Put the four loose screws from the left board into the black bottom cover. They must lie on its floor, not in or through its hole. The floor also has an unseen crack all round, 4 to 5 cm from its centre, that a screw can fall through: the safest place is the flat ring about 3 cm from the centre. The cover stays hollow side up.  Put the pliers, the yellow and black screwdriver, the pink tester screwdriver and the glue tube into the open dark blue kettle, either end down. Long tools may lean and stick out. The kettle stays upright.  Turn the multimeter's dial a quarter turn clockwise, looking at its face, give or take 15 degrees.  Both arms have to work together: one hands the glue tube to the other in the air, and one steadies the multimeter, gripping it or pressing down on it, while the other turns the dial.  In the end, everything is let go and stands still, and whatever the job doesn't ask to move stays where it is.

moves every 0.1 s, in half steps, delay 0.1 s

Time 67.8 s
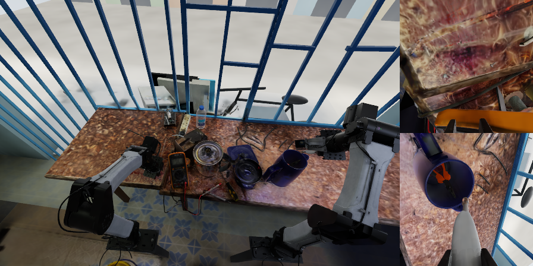C549 R618631343514588545506454589029 L446699346517597515519482596023

L479540483483452511500
L485522487488474509500
L487520487490486508500
L487520485490492508500
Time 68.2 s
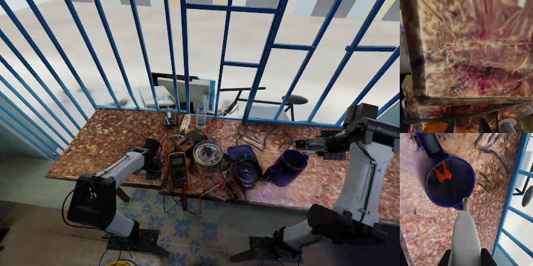C549 R619631343514588545506454589029 L445702345514598514500486599023

L487520485490494508500
L489518485490496508500
L493512486492498506500
L496506490
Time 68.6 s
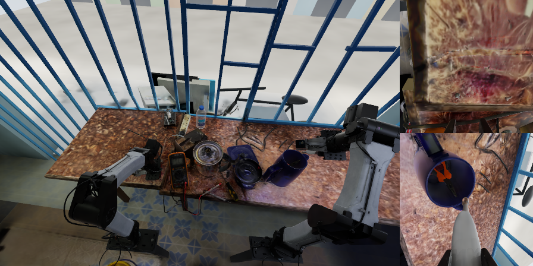C549 R619631343514588545506454589029 L444704345510599512498488599023

L496502490
L498502492
L500502492
L500500496
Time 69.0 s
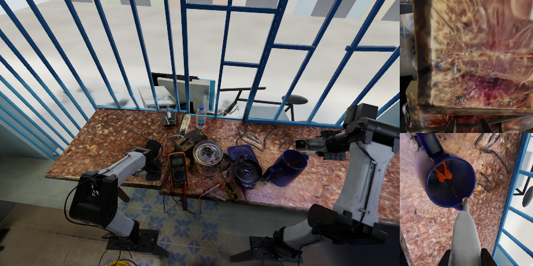C549 R619631343514589544506455589029 L444704344509599511498489599023

hold
hold
hold
hold
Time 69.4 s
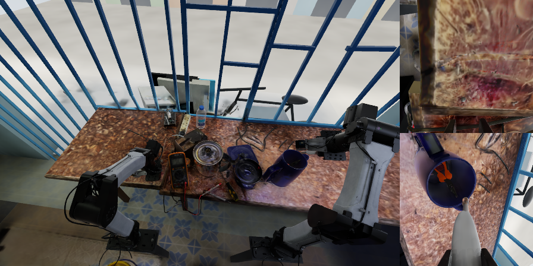C549 R619632343514589544506455589029 L443704343509599510498490599023

R494504506506498502509 L502510502496502500500
R492508510512496503500 L502522502492502500500
R488522501512496505500 L504532502488500501500
R486522491514496505500 L504532504488500501500
R486526495508496506500 L506526510490500500500
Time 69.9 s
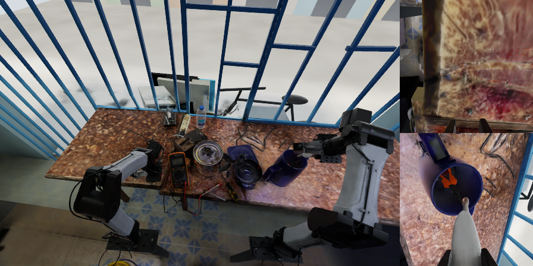C549 R617639342510590542508457590029 L443710341508600502498498600023

R490532504502496506500 L507520514494502500500
R497542530492496508500 L509508518
R502552546485498511500 L507504514
R503562558479498511500 L507506512
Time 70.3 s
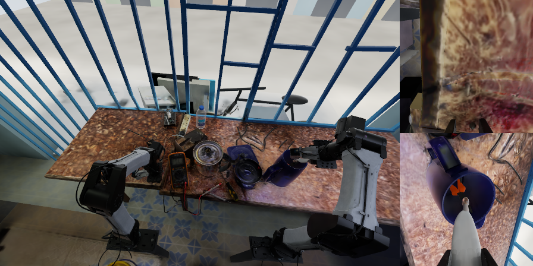C549 R617649344504593535509464593029 L443711342507600499498501600023

R503564560477498511500 L507504512
R496556548478500509500 L507504512
R498552538478502509500 L507504512
R495550524478502507500 L506504510
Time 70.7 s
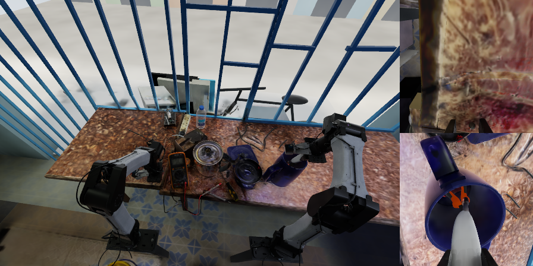C549 R618659351498597525509476597029 L443711342507600499499502600023

R495550518476502507500 L504504508
R490548510476502507500 L504506506
R490546508478502507500 L504504506
R488542503480502505500 L504504504
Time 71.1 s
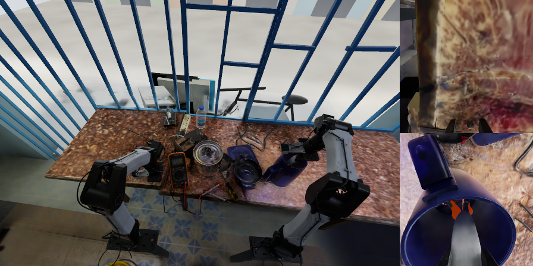C549 R618669355494599514510487599029 L443711342507600499499502600023

R488536499480502505500 L504504504
R488532497482502505500 L504504504
R488532493480502505500 L504504502
R488530491482502503500 L504504502
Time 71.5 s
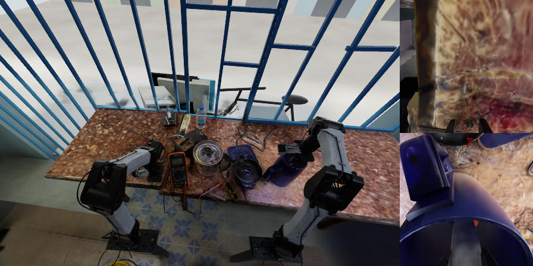C549 R617676355491599506511495599029 L443711342507600499499501600023

R488528491482502503500 L502504502
R487520489486502503500 L502504502
R489514488488502503500 L504504502
R489508488488502501500 L502504502
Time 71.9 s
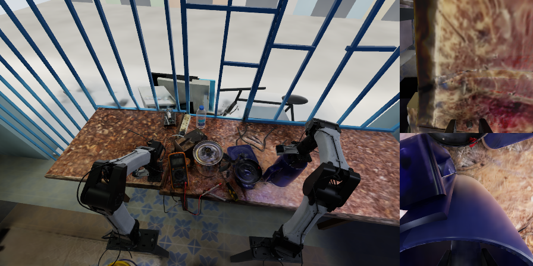C549 R617678355490599503511498599029 L443711342507600499499501600023

R491506488490502500500 L502504502
R491506488490500500500 L504504502
R491504488490500500500 L504504502
R492504490492500500500 L502504502
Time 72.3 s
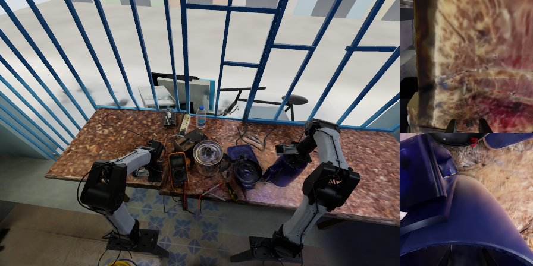C549 R616679355490599502511500599029 L443711342507600499499501600023

R494502492 L502504502
R498496496 L502504502
R500496498 L502504502
L502504502
